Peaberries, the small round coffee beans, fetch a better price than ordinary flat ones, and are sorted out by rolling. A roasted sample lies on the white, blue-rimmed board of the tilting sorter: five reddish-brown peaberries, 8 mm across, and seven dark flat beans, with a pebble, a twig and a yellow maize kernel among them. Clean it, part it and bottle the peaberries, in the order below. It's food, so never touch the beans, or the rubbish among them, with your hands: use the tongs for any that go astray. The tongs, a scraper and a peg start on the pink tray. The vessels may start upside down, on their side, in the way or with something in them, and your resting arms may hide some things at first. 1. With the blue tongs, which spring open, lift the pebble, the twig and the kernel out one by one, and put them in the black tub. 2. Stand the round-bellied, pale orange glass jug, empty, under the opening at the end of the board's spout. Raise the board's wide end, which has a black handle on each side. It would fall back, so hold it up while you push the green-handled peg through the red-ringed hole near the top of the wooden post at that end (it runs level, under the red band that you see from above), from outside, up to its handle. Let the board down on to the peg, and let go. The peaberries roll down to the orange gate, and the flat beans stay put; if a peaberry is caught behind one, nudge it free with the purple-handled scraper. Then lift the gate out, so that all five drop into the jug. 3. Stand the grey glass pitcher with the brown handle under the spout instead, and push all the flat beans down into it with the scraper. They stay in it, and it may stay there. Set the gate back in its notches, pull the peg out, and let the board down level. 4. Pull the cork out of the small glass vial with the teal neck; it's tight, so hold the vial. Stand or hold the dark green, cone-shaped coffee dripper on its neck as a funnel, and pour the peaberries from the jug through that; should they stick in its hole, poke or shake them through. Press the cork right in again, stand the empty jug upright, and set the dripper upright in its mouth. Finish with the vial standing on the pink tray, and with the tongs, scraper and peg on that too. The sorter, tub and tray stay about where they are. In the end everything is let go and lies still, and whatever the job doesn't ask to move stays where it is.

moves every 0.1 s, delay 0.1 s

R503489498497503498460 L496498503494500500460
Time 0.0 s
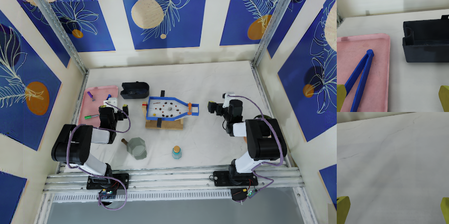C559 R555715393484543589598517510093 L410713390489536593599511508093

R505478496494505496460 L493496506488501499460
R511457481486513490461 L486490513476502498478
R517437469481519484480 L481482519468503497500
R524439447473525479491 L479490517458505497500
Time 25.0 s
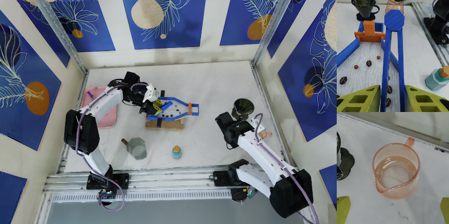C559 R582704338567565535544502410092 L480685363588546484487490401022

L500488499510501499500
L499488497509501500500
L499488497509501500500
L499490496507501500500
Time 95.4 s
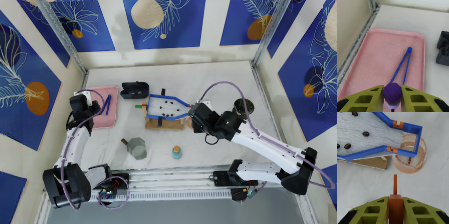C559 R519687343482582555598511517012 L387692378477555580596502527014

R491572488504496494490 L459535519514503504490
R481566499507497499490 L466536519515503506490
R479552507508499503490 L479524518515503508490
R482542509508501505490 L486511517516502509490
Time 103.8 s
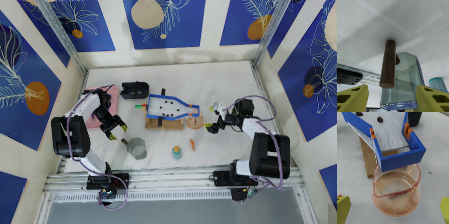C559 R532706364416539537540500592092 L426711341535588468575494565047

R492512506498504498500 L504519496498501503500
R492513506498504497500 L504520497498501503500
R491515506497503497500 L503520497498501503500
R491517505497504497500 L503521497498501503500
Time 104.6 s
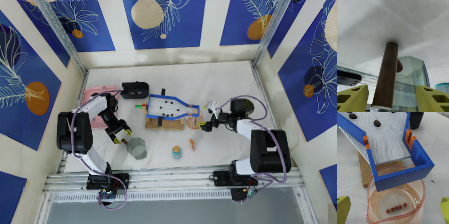C559 R526708367416539537540499592092 L429718338533586460577500564047

R492516506498504498500 L502520497
R492516506498504498500 L503520497
R492516507498504497500 L503519497
R492515507498504497500 L503519497
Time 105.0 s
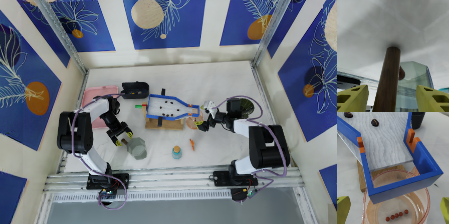C559 R522710369415539537539500592092 L430722337532586460577501564047

R493514507499504497500 L502515499
R494513507499505497500 L501512500
R497511506499505497500 L500510501
R500510504499505497500 L500509499
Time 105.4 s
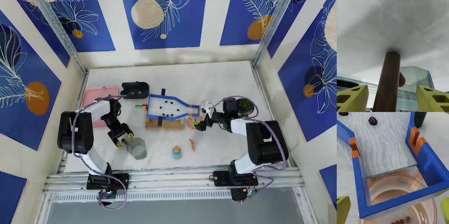C559 R519712370415539536539500592092 L431724336531586461577501564047

R502510503499504498500 L500508499
R502510501499504498500 L500508498
R502511501498504497500 L500507499
R502511500498503497500 L500504500
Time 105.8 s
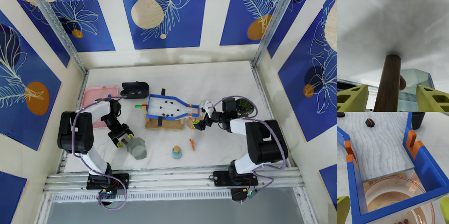C559 R519712371416539538540499591092 L431725336531587461577501564047

R501509500498503498500 L500502501
R501507499
R500504500
R500500501
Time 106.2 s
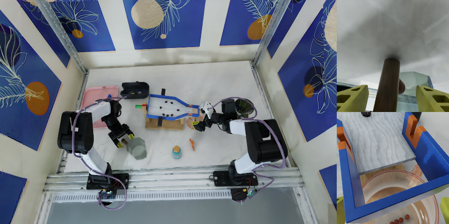C559 R519714371418541539543500590092 L431726336531587462577500564047

hold
hold
hold
R500499500501499500477 L499500499501500498461
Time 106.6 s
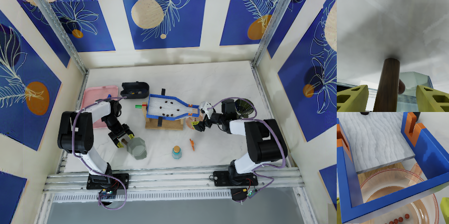C559 R519715371418542539543500590092 L431726336531587462577500564047

R500499500501499500477 L498500499504500495461
R500499500501499500488 L497500500506500493480
R500499500501499500488 L494501501508501494490
R506496502500499500488 L494499503508501496490
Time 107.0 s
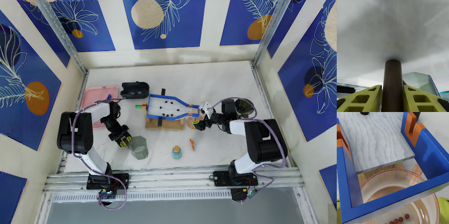C559 R519715371418542539543500590082 L432726335536585463576496565019

R513493504 L496500504507502498490
R523494506 L497499505506502499490
R531494508 L497500505505502499490
R534494508501497500490 L497500505505502499490
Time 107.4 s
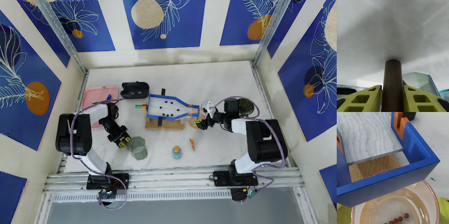C559 R524714373419543541545500589082 L431726334538585464576493564019

R531494506501494501490 L497499505505501500490
R530494507500494502490 L498490505504501500490
R530493509500494502490 L499481505503500500490
R525490521500497503490 L501458502502500499490
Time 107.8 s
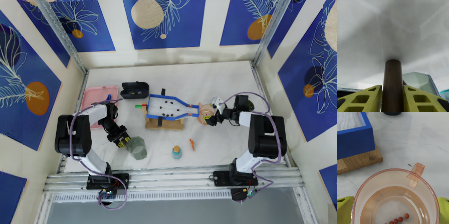C559 R536714378421544542547499589082 L430726335537587467577491563019

R520487532500500503490 L503437501501500498490
R512483542501503504490 L512417495507504489490
R510480549501506504490 L520410486512508482490
R510481553501508504490 L531409481515513474490
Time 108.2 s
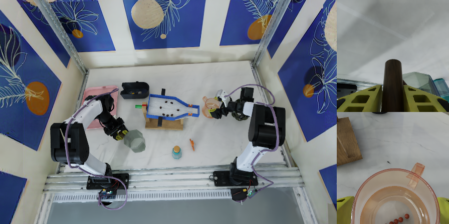C559 R543713389422545544548499587082 L430711341538590479579480558019

R510483556501510503490 L541409484517515469490
R510486556502510503490 L546419493517516468490
R508488554502510502490 L547428498517515468490
R507491550503509502490 L548438503517514470490
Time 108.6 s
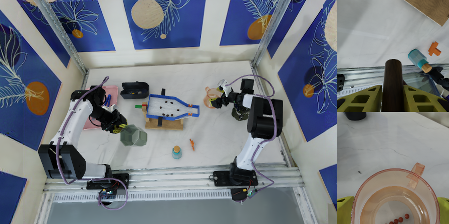C559 R547712405426544551557501582082 L438688341555583493579451538019

R507492547503508501490 L549442506517513471490
R505496535504506501490 L550444513519513471490
R503499524504504501490 L551445521522512470490
R501500514504502501490 L553447528524512470490
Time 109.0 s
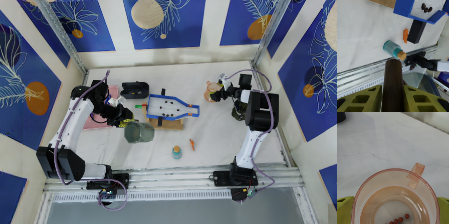C559 R549714416430544556563502578082 L449677344570571497571432519019

R500503511503501501490 L554449532524512470490
R500503508 L555452536523512470490
R500502506 L555455539522511470490
R500502504 L555458541522511471490
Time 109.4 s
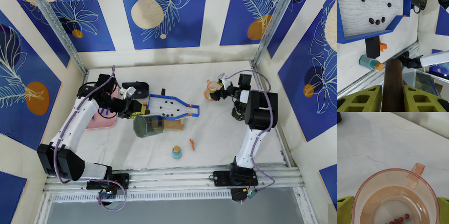C559 R549715418430542558564500577082 L462670351582557502557418495019

R500502504 L555460540522512471490
R499502504 L548466534518512475490
R499502504 L540472528515511478490
R499502503 L527474516510509483490
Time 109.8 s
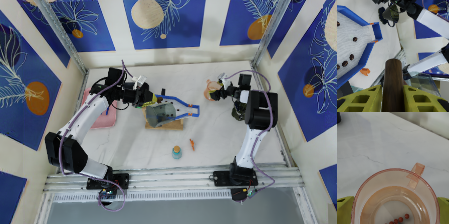C559 R549715418430542558564500577082 L476666363591540504540412476019

R500502502 L518475506507507487490
R500502501 L513477499505507489490
R500502500 L511480497503507491490
R500502500 L510482496502506492490
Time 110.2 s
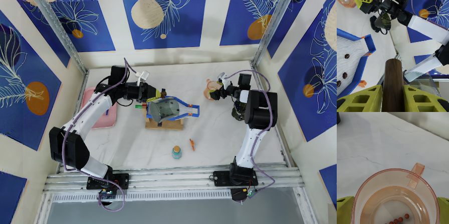C559 R549715419430541559564500577082 L479664367594534505534411470019

R500502500 L510483496502506493490
L508485496502505494490
R500502499 L505488498501504495490
R500502499 L503491500501502497490
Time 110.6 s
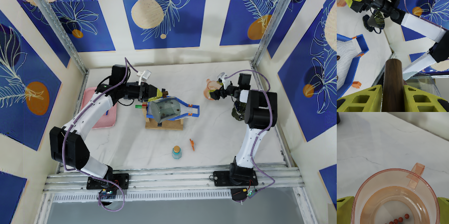C559 R549715419430541559564500577082 L481661366596530502528410468019

R500502499 L501494501
R500502499 L500495502
R500502499 L500496501
R500502499 L500497501
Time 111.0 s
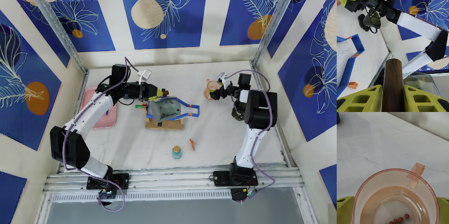C559 R549715419430541559564500577082 L482660366596527500526409467019

R500502499
R500502499
R500502499
R500502499
R500502499
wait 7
R500501499500500500514
R500501499500500500513
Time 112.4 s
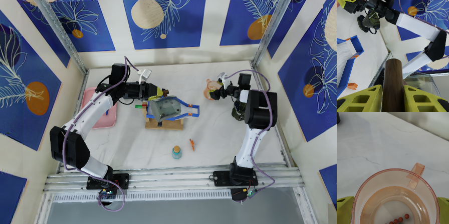C559 R549715419430541559564500577083 L482659366596527500526409467019

R500501499500500500510
R500496499
R499493499
R499493499
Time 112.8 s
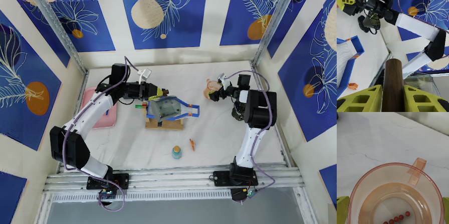C559 R549717419431543558565501576092 L482659366596527501526409467019

R500493499
R500492500
R504490497
R507487494
R511485490
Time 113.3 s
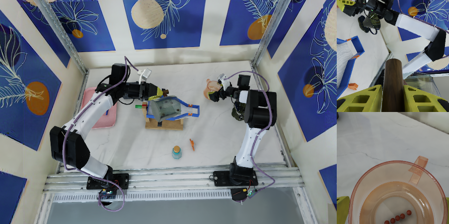C559 R549718418431543558564501576092 L482659367596527501526409467019

R514480488
R518477486
R519475485503498501500
R519474481502498501500
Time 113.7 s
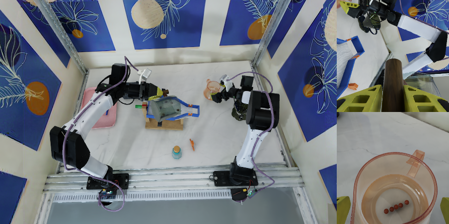C559 R553716416432544558565500576092 L482659367596527501526409467019

R520474478502497502500
R512467466498498507500
R503461456495499512500
R487451442490500520500
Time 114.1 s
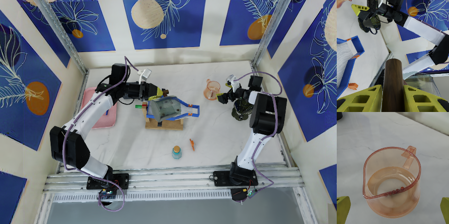C559 R559711409432544559566502575092 L482660366596528501526409467019

R476444435487501527500
R470442431483502533500
R468443431480503536500
R465445432477503539500
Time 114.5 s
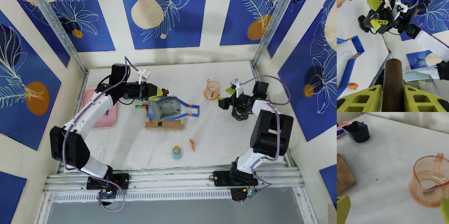C559 R553696390425535556565522573092 L482660366596528501526409467019

R463446433475504540500
R459447436474504542500
R456446440475504543500
R457450450476503541500
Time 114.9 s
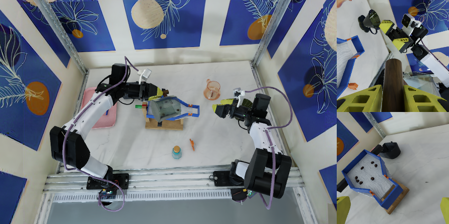C559 R541683367419519556555559559092 L482660366596528501526409467019

R460454457477504540500
R465459465478506537500
R473463475479509534500
R479468486480511531500
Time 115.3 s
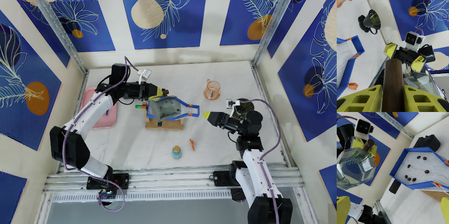C559 R525673349413502550528584546092 L482660366596528501526409467019

R481473491480513530500
R480479494479515530500
R481482497479517530500
R483485502478519530500
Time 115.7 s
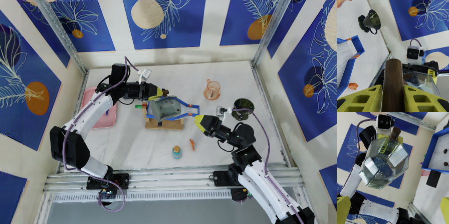C559 R512667338413489548504596529092 L482660366596528501526409467019

R486485508478522531500
R493481514482523530500
R498477518486523529500
R511472520492521525500
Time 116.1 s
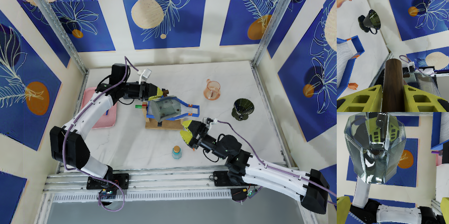C559 R499670332417488554490599506092 L482660366596528501526409467019

R517468517497517521500
R519470513500512517500
R515474508501508514500
R512479505501506511500
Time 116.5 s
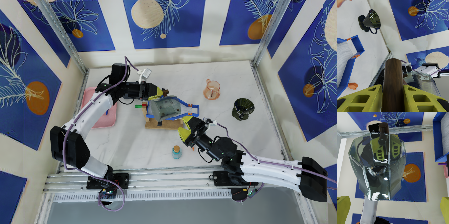C559 R500669336426483565480598502092 L482660366596528501526409467019

R510482504501505510500
R508485502501503508500
R505490501501501505500
R502495500
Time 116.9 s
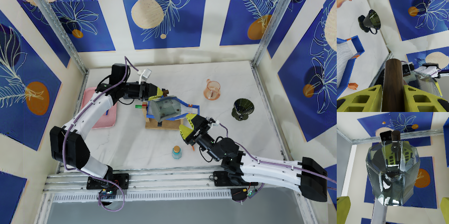C559 R502664338430477568473596504092 L482660366596528501526409467019

hold
hold
R499502500
R499502500
R498502500
R498502499
R499502500
R499502500
R499502500
R499502500
hold
R499502500
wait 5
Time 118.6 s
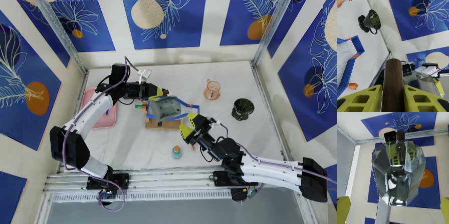C559 R503663337431476568471596505092 L482660366596528501526409467019

hold
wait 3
R497499502
R495498504500500499500
R493496505501500499500
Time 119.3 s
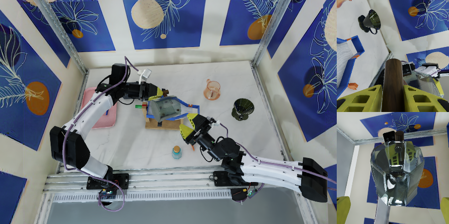C559 R503664338431477568472596504092 L482660366596528501526409467019

R492493506501499499500
R492487505
R493480505503499502500
R494479502503499503500
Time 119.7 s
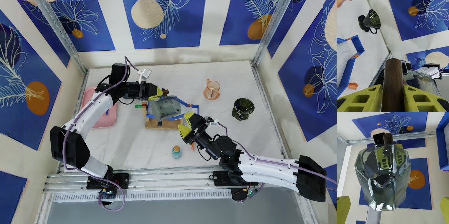C559 R500667340430482569477597503092 L482660366596528501526409467019

R497481501503499504500
R496483502503499504500
R494483505503500504500
R491480507503500504500
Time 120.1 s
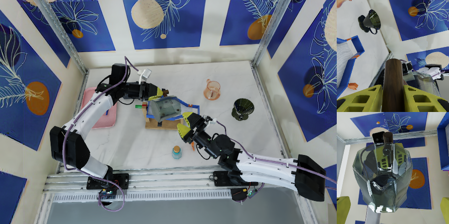C559 R499667341429483568478598502092 L482660366596528501526409467019

R490476508504500505500
R491472508504499507500
R491471508505499508500
R491470508505499508500
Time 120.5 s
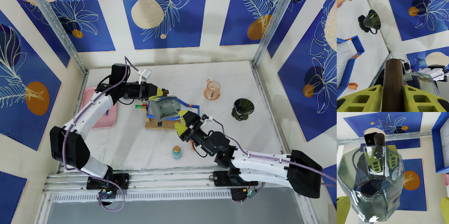C559 R496669344429486569482598501092 L482660366596528501526409467019

R490471508504499508500
R490474509504499507500
R489476509503499506500
R488479509503499506500 L501499498
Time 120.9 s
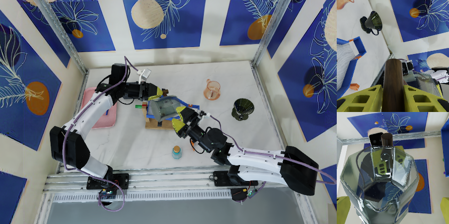C559 R493665346429483568479598503093 L481660367596528502528410467019

R487481509502499505500 L501498497
R487483510502499504500 L502498496
R487485510501499503500 L502498495500503498490
R488488509 L503498495500503498490
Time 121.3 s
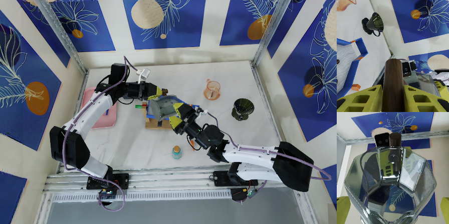C559 R490662349430480568477597505093 L481660368596529503528410467019

R489490508 L501498497
R492492506
R494493504
R496494502
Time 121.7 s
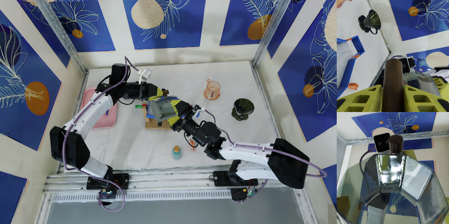C559 R488661351430479568476597505093 L482660366596528501526409467019

R496495502
R496495502
R496495502
R497495502
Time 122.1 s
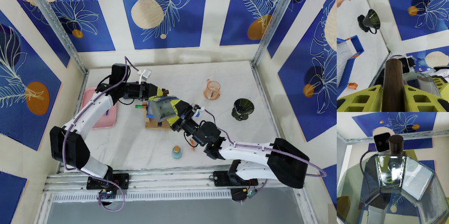C559 R487661351429479568476597505093 L482659366596527500526409467019

R498496501 L499501502
R499497500 L499501502
L499502503
L499502502
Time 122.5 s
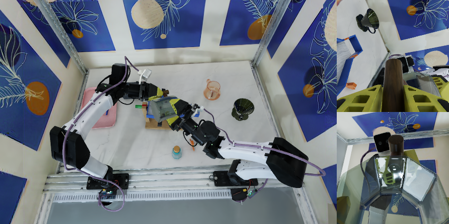C559 R487660352429479567475597505093 L482659366596527500525409467019

L499502502
L499503502
L499503502
L499503502
L499503501
L500503501
L500502501
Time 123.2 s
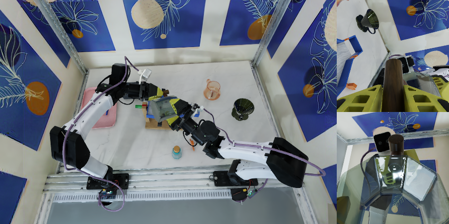C559 R487660352429479567475597504093 L482659366596526500525409466019

hold
L499500502
hold
R501499500500500500475
R501499500500500500475
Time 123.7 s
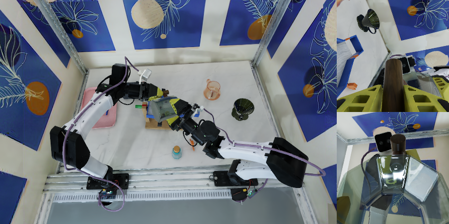C559 R487660352429479568475597504088 L482660366596527500525409467019

R500501499500500500486
R500501500500500500486
R500501500500500500486
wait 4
L500499500500500500530
L500499500500500500530
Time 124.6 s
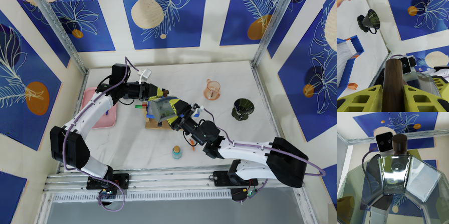C559 R487660352429479568475597504083 L482660366596527500526409467023

L500500500500500500519
R502494499
R503491498502500503490
R503491498502500503490
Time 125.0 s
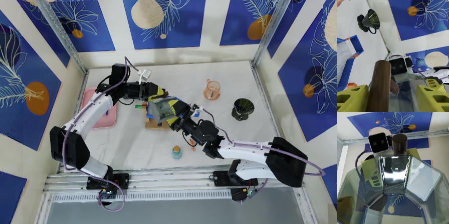C559 R486662352429482568478598503083 L482659366596527500526409467047

R503491498502500503490
R503491498502500503490
R503491498502500503490 L492498500
R503492499502500503490 L484496501
R502493499502500502490 L478494499
R502495499 L476495497
R501497499 L478497493498502501500
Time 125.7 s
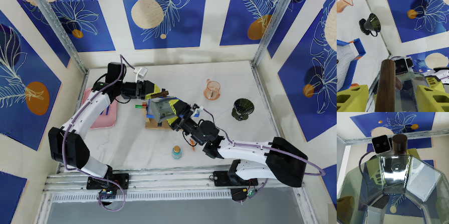C559 R486661352429480568476597504083 L477657368596527503526410465047

R501498499 L480499491497503501500
R511498503502501498490 L480504491497502502500
R521498507503501495490 L481509492497500503500
R542498516506503488490 L481516493496498505500
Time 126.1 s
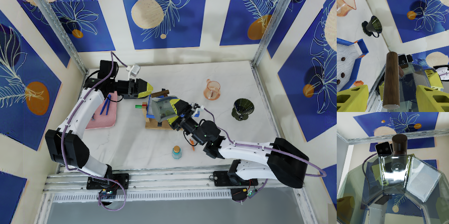C559 R488658352430477567474596506083 L470655368596528505527411463047

R554503522507503481490 L482517493497497505500
R561512525507503473490 L482518494498496506500
R558521525505500468490 L481520494499494508500
R554529525503497463490 L477527495499492510500
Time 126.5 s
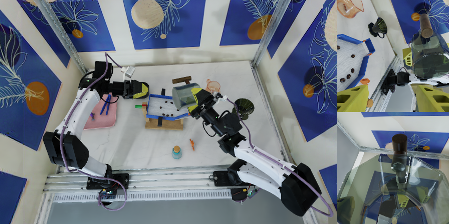C559 R512650361437473573485596523083 L465656368595530509531413461047

R551527525502494463490 L473533496498490511500
R551520524505491462490 L464539498500487514500
R551515524509489461490 L457544499501484516500
R547523524510488458490 L444551500504479521500
